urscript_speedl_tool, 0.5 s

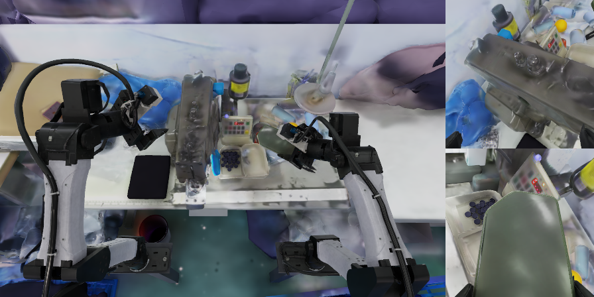R 186 651 415, -59 60 54, 42 -34 84, 72. L -183 519 418, 55 55 63, 55 32 -77, 92. Camera 930, -1 85 52, 100 1 0

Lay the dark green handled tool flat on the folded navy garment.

speedl(in_tool([0.115, 0.020, -0.006, 0.07, 0.10, -0.27]), a=5) # right
rq_move(94) # right
speedl(in_tool([0.051, 0.014, 0.020, -0.12, 0.20, 0.29]), a=5) # left
rq_move(0) # left
